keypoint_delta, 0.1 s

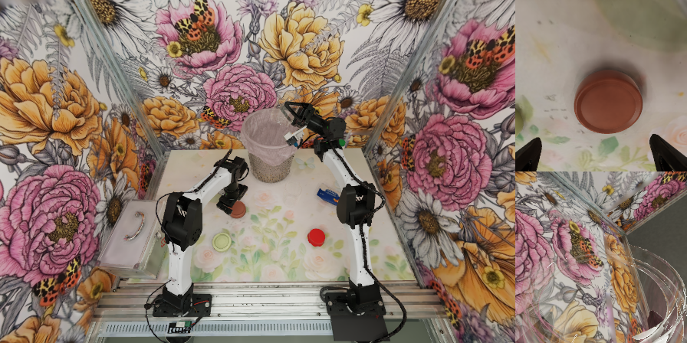R 99 476 671, -88 -39 28, 9 -72 -69, 84. L -113 833 476, 0 100 -1, 50 0 86, 95. Camera 909, -1 78 62, 100 1 0

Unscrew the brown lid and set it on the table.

R476501460507459487535474527 L500500500502500504498500496
